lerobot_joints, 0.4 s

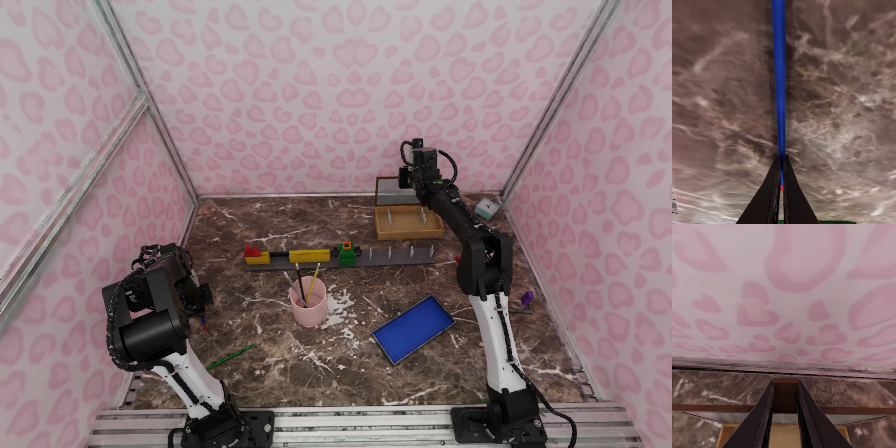R joints 12 146 135 -19 10 4, 689 -188 163, 87 2 -50, 2 -100 0, 24. L joints 26 106 62 -46 -1 2, 281 440 14, 0 1 -100, 39 -92 -1, 5. Camera -117 58 883, 63 0 -77, -1 -100 -1
{"right_j1.pos": 12.3, "right_j2.pos": 146.1, "right_j3.pos": 135.2, "right_j4.pos": -18.9, "right_j5.pos": 9.6, "right_j6.pos": 4.2, "right_grip.pos": 26, "left_j1.pos": 25.7, "left_j2.pos": 106.2, "left_j3.pos": 62.5, "left_j4.pos": -46.3, "left_j5.pos": -0.8, "left_j6.pos": 2.3, "left_grip.pos": 5}

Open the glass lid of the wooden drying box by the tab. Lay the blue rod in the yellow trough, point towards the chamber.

{"right_j1.pos": 12.3, "right_j2.pos": 146.1, "right_j3.pos": 135.3, "right_j4.pos": -18.9, "right_j5.pos": 9.6, "right_j6.pos": 4.2, "right_grip.pos": 22, "left_j1.pos": 21.0, "left_j2.pos": 96.3, "left_j3.pos": 66.2, "left_j4.pos": -57.9, "left_j5.pos": -1.9, "left_j6.pos": 10.7, "left_grip.pos": 0}
